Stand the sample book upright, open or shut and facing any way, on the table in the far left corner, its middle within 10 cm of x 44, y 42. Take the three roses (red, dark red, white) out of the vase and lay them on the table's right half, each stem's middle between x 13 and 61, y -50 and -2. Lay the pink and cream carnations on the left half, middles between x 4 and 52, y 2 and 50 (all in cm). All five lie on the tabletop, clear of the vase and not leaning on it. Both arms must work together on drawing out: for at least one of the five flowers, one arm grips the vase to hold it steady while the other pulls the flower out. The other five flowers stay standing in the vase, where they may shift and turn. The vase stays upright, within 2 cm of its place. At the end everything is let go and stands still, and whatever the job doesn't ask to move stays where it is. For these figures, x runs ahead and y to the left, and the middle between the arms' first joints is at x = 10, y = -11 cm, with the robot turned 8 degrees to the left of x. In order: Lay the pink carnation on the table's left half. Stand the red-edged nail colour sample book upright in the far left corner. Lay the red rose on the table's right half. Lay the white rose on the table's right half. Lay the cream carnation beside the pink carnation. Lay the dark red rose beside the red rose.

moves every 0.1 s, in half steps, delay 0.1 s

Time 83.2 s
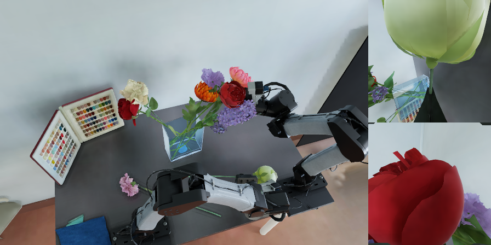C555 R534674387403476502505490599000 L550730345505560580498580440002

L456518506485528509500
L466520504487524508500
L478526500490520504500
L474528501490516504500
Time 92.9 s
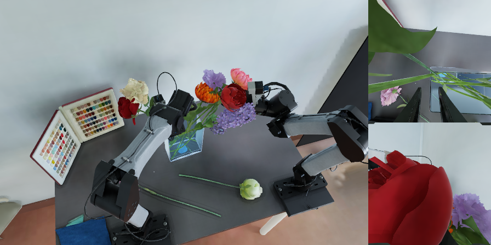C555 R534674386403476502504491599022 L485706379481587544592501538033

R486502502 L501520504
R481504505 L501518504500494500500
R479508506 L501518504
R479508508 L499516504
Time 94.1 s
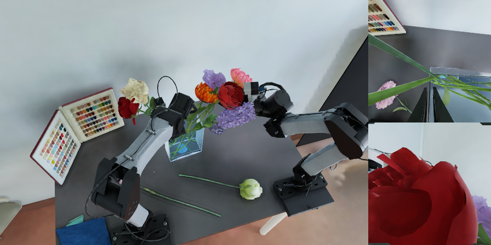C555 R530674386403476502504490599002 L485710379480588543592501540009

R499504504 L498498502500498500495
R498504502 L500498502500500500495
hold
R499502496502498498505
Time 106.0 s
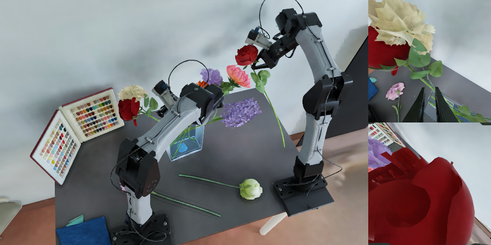C555 R568685432442581501543530585000 L481680384432554550558496582020

R499582494474504488500 L481480522535476490500
R497570496478504488500 L483484517529480493500
R489572494475510482500 L460488501525476492500
R476576490472512479500 L443490488522472488500
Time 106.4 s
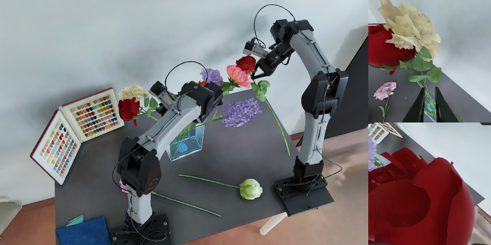C555 R568694431447584493547536581000 L479679385430552550550484585020

R476562490476512482500 L447492485517476491500
R476568488475516482500 L463488486513484494500
R475572486473518482500 L482490491508494497500
R475566484473516484500 L486494492
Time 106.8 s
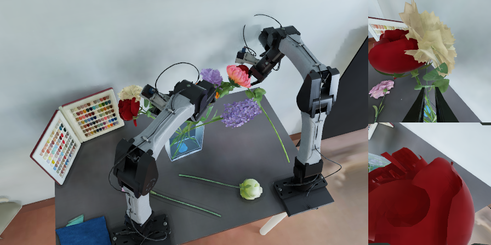C555 R564704428454588485555541573000 L474678385428552547540476588020

R474574480471516485500 L486496492
R476578478473516486500 L487496494
R477580476474516488500 L487496494
R479584471474514490500 L489494496
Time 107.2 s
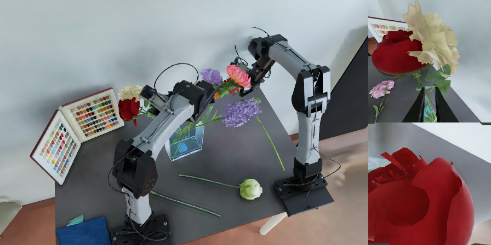C555 R559715425459588475562546563000 L473678384428552546540476589020

R481586471475514494500 L493496497
R483586471475512496500
R483586471477510498500
R483588473482508501500
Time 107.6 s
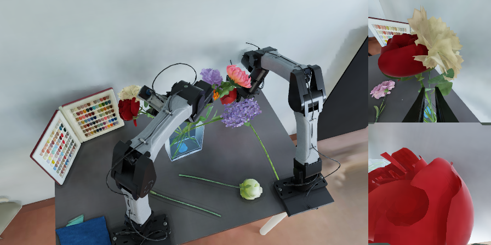C555 R558729421461587469567550555000 L472678383428552546539476589020

R486570476486506502500
R489560482488506502500
R490556488492504501500
R490548492492502503500
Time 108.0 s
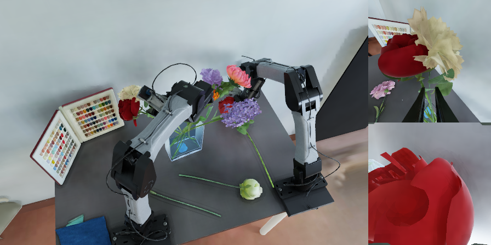C555 R557740419461586467569551551000 L472678383428551546539476589020

R492540489492502501500
R491524494494500503538
R491512494494500503538
R491508495496500503518
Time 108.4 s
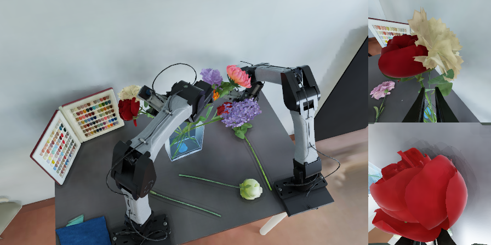C555 R557744418461585466569552550038 L472678383428551546540476589020

R491508495
R491508495
R491508495
R496496499
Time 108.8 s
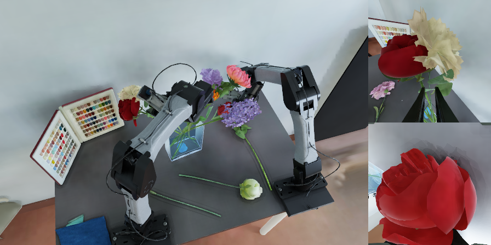C555 R556744418461585465569552550038 L472678383428551546540476589020

R500482502
R506456511
R510434523
R504440532509500506500
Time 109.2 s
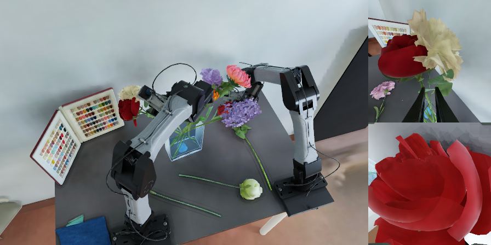C555 R557741415462583460570554547038 L472678383428551546540476589020

R504438536514500508500
R509436531511500506500
R510430533513500506500
R508432535516500507500
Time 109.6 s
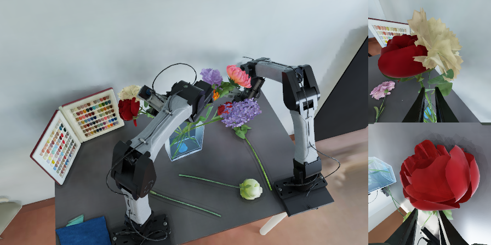C555 R558736417462583459570555546038 L472678383428551546540476589020

R508440531516498507500
R505444530515498505500
R505446528515498505500
R506448525515500505500
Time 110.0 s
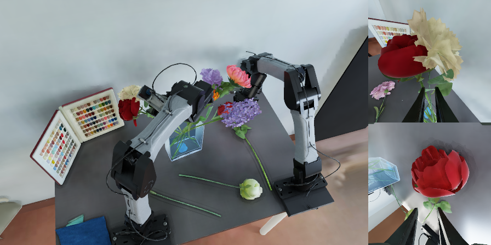C555 R558732418462583459569555546038 L472678383428551546540476589020

R508450525515500505500
R508448525515500505500
R508448525515500505500
R506454523515500505500
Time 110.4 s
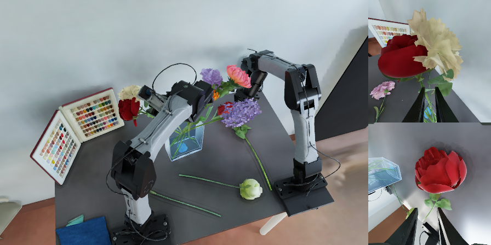C555 R559730419462583459570555546038 L472678383428551546540476589020

R506458521515500505500
R504460522515500505500
R504460522515500505500
R504460522515500505500
R506460521515500505500
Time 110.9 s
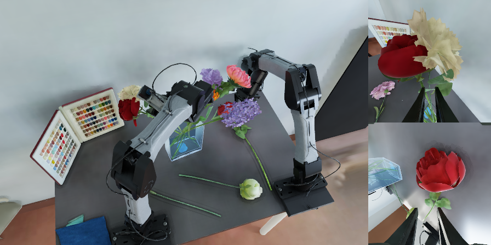C555 R559728420461583460569555547038 L472678383428551546540476589020

R505464517513500504500
R502474510511498502500
R501488504506498501500
hold
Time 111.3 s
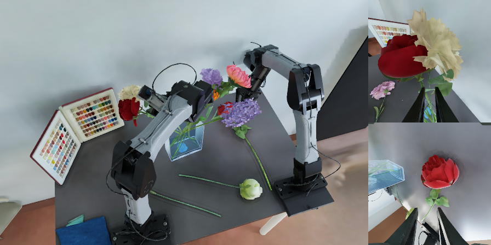C555 R559724422459584465568554550038 L472678383428551546540476589020

R502504500
R502504500
R502504500
R500504500
R500504500
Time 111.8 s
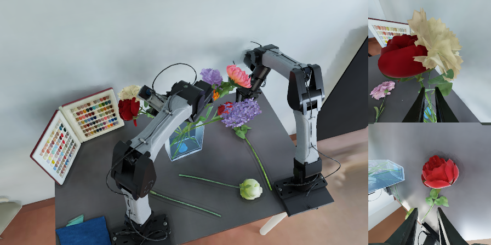C555 R560724422460584465568554550038 L472678383428551546540476589020

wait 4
L493506505502498500495
L486510511502498500495
L475518517502498500500
L465520518
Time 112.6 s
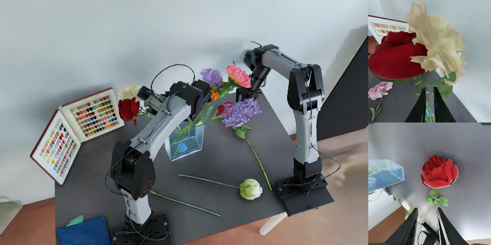C555 R560724422460584465568553550038 L470680386428551547537472588016

L464520514
L466518512492502503500
L477514510492504503495
L481514505492502503495
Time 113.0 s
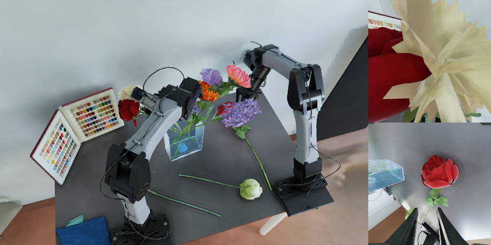C555 R560724422460584465568553550038 L465683389427550547536470588013

L490510502492502503493
L496508499492502501494
L498506498494502501495
L500504500
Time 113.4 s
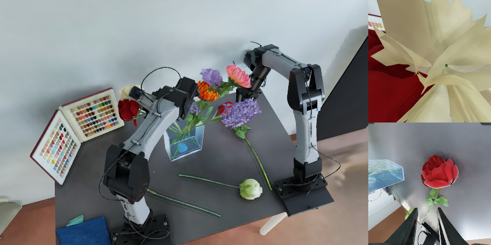C555 R560724422460584465568553550038 L464683389427550547538473588002

L500504500
hold
hold
hold
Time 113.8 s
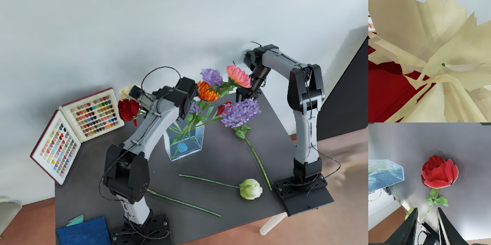C555 R560724422460584465568553550038 L463684389427550547539474589000

L503492495502498502500
L507482493503498506500
L510460490508496511500
L515440491513496516500
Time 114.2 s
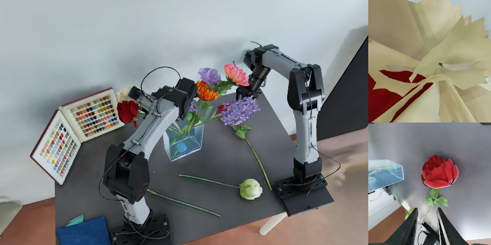C555 R560724422460584465568553550038 L462683387425550544537477590000

L518426497515500518500
L517422503517502517500
L505418507517504515500
L499414508515506514500
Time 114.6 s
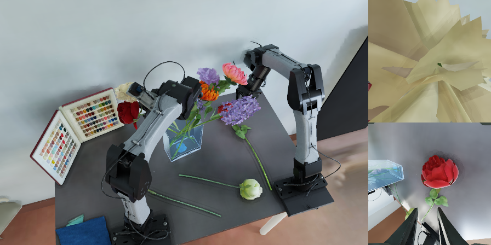C555 R560724422460584465568553550038 L462672385421543545538476589000

L489410508511510514500
L481406505507512515500
L472400505504514513500
L462392503504514513500
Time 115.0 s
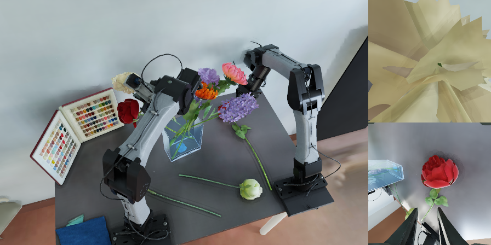C555 R560724422460584465568553550038 L461662386423538551543472586000

L458390505502516514500
L456390506498518513500
L457388512496522513500
L460386515496526513500
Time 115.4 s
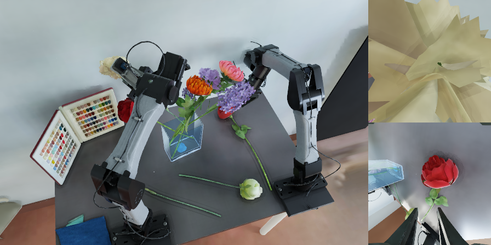C555 R560724422460584465568553550038 L454647389426535558549469581000

L463384521496530513500
L466378524498532513500
L474392525502528512500
L487418531502526510500
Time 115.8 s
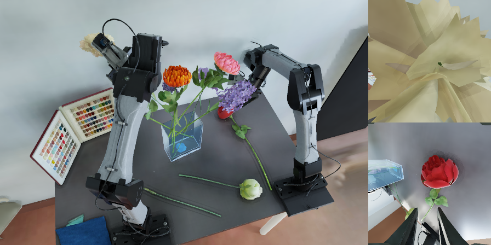C555 R560724422460584465568553550038 L447629392433532567560471574000

L499456529497520509500
L506478521499512506500
L511492514497510505500
L511496514496508503500
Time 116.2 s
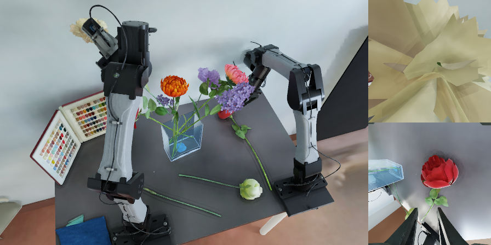C555 R560724422460584465568553550037 L445624394436530571565471571000

L510496512498506502500
L508498511498506502500
L508500509496504503500
L505500507
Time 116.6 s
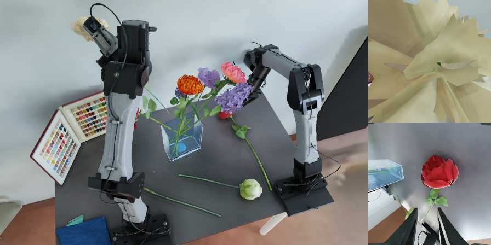C555 R560724422460584465568553550037 L446623394437530572566472570000

L505500505
hold
hold
hold
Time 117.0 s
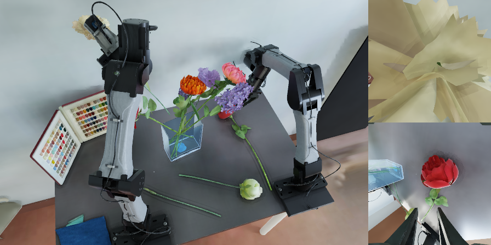C555 R560724422460584465568553550038 L446623395437530572567473570000

hold
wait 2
R503480506507500503500 L504504511496502501500
R506460513514500508500 L508510523490506500500
R510434521522498512500 L514522522482510499500
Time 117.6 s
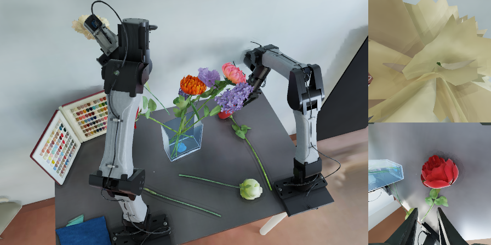C555 R560724422460584465568553550038 L447623396438532571567475570000

R513406528533498516500 L519530517476514500500
R513390528538498520500 L522526510478516500500
R511376527540496521500 L514518485480518501500
R510376525540494521500 L506516462478518502500
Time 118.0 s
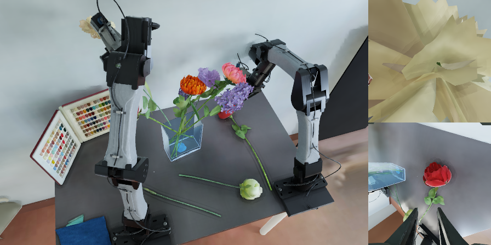C555 R562714427454586477565550557037 L449629397442542570572486568000

R510388521538494520500 L501514447476518502500
R509388517538492520500 L481510438476512504500
R509384515538492520500 L460504434479506506500
R506386513538492518500 L452504437481502507500
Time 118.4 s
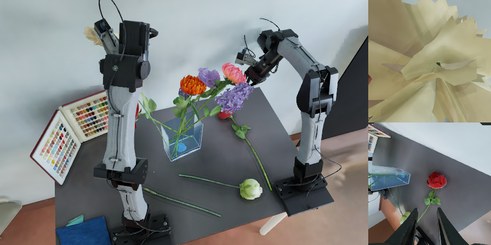C555 R563701431448585489560545566037 L447634389446553565577499564000

R505384507540490517500 L443516455479498506500
R502382500540490517500 L434534471473492507500
R501384496538490518500 L434546485471490507500
R496386489537490516500 L439558499470488503500
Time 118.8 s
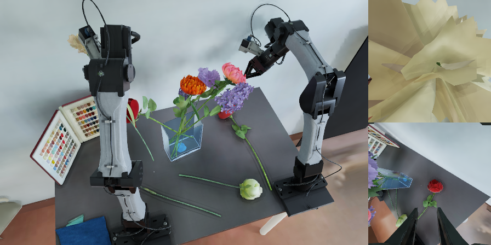C555 R563688434443582501555537575037 L437637383441558556573509568000

R493388483537488516500 L439564509471486499500
R492388477537488516500 L436570515471484499500
R494410477529490513500 L456558514477488498500
R487414472528488511500 L460562513479488496500
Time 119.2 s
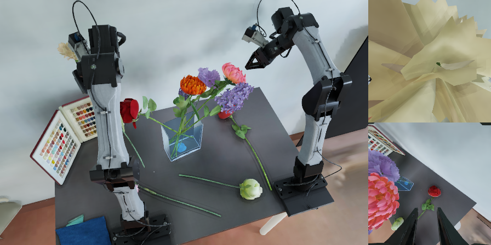C555 R562676433438577511550528582037 L427646385437565542567519572000

R480414467530486511500 L457564512483484493500
R475406464533486513500 L448578513480478491500
R478416465528486511500 L462564515484484493500
R469414463532484511500 L467570510486480490500
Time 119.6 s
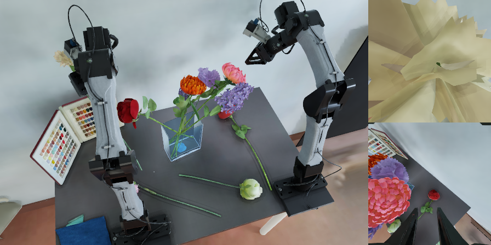C555 R560669432435574516545522586037 L421655386436571531563525574000

R462418460532482511500 L467574500488476488500
R454416455534480510500 L461582497487472486500
R445418451536478510500 L468592489487470482500
R438422448536476508500 L476596480486468480500
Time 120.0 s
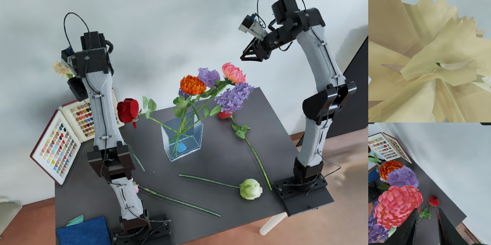C555 R552661429430569519537512592037 L416666386438577518557528578000

R443434451534478506500 L484586476490470479500
R439446456531480505500 L491582471492468479500
R438458458529480503500 L496584466490470477500
R435462455529480503500 L501586461490470477500
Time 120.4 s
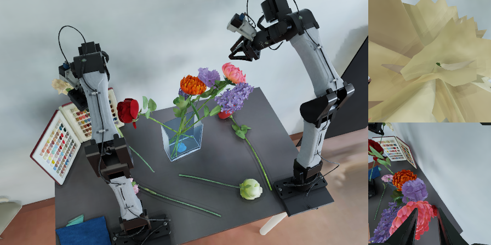C555 R539656423426565518524500597037 L415679382445584504549528582000

R434470457527480501500 L503588461492472475500
R435482457524482500500 L506588462494474475500
R432490461522482500500 L508584466496474476500
R459496475516488499500 L508552474499480484500
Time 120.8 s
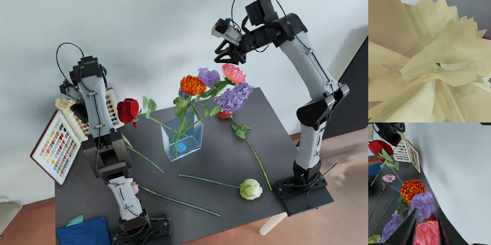C555 R526653416422561517512488599037 L416695376457590491544529585000

R461512474511490496500 L508552478501484484500
R451522474511488494500 L507564481501486484500
R437530464511486494500 L508582476498486478500
R453528474507488495500 L508558478499488484500
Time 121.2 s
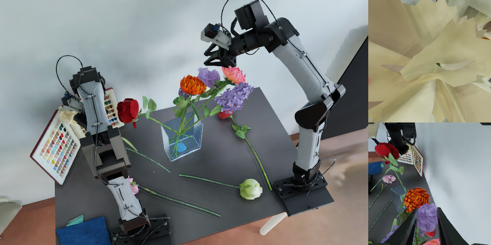C555 R517653411420558515504480598037 L417705375466593487542527587000

R455536475505490493500 L507558484503490483500
R450538472507490493500 L508570488505494483500
R441542464509488492500 L510584486505494481500
R454538469507490493500 L511560484503496483500
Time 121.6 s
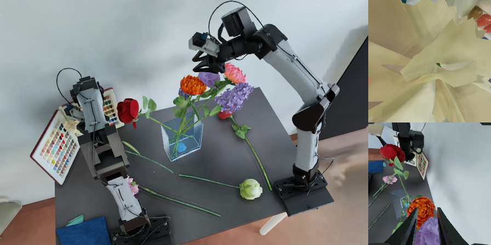C555 R506657405419558511496476597037 L418718374476596488541521589000

R458540471505492493500 L510560486505500485500
R454542468507492495500 L507570493510502486500
R445546455507490495500 L510584488511504484500
R461542464505492493500 L511558484508502486500
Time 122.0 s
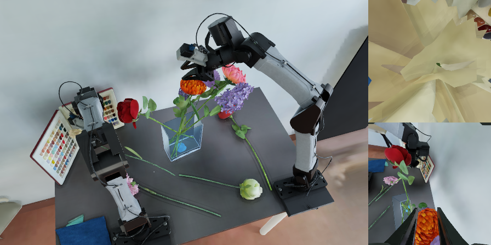C555 R499660400418557508490472596037 L418729375481598494543514589000

R464544466503496495500 L511552484508504486500
R459548463 L505556491510504490500
R455556451499498496500 L504566487512504490500
R473536460 L507548483506502491500
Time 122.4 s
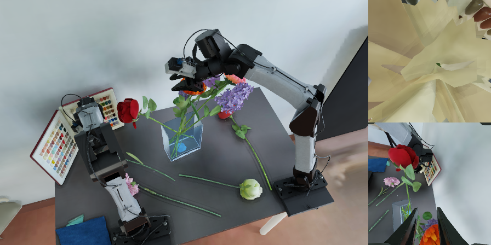C555 R490667393418557506486470594037 L418739375485599500545507589000

R478540465497504496500 L509540480503502491500
R471546464496508499500 L506538489501500494500
R468560455494510499500 L506546487
R473566450492512501500 L505546483
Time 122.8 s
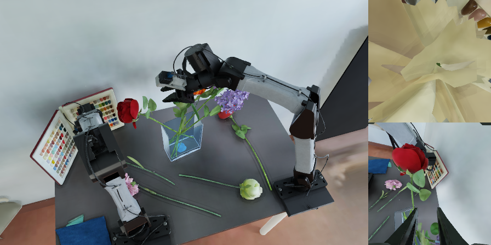C555 R483674386417556505486471595037 L418744376486599504546503589000

R484568454490516502500 L506542479495500495500
R495566460490520502500 L505534481
R508526474492516503500 L505524483497498496528
R518492489497514505500 L505520483497498496528
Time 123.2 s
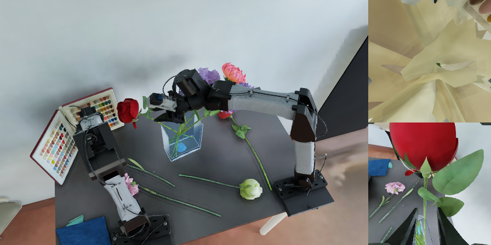C555 R477690378418557506490476597037 L419747375487599503547503588020

R520468500501510506500 L505518483497498496515
R521464502501508506500 L503516483
R518468501501506506500 L503516483
R518472499503504506500 L503516483
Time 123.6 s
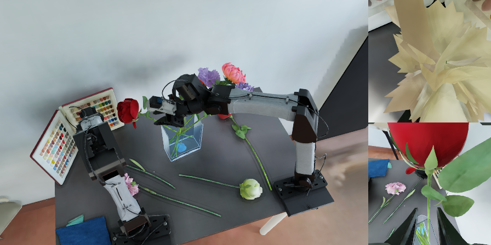C555 R478689379418556508493477597037 L419748375488599503547503588027

R514476500 L504500487
R508486501 L503482493
L504454497
R500508500 L501428504
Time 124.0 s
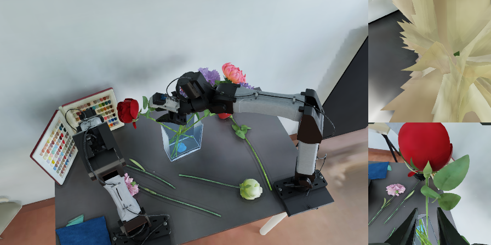C555 R479685379416554509495475597037 L420749371490600499546506588027

R500506500 L493428517509500505500
L490422524514500508500
L493426519511500506500
L495428517509500505500
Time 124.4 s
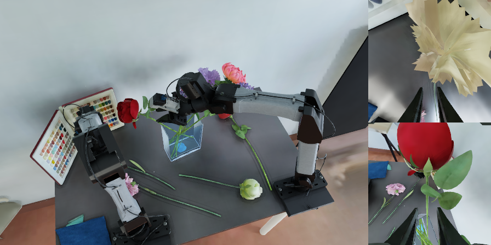C555 R480685379417554510495475597037 L421741371491600498546506588027

L493430519511500506500
L495440519511500506500
L497446517511500506500
L497450517509500505500
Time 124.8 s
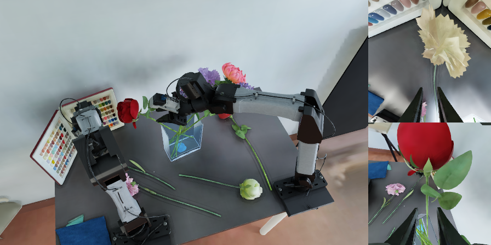C555 R480685379417554510495475597037 L420736371491600498546506588027

L497450515509500505500
L497450517511500506500
L498450514511500506500
L498450514509500505500
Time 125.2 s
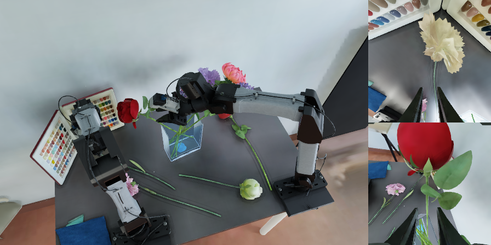C555 R480685379417554510495475597037 L421733371491600498546506588027

L497454517509500505500
L497462517511500506500
L498468514509500505500
L500470512509500505500
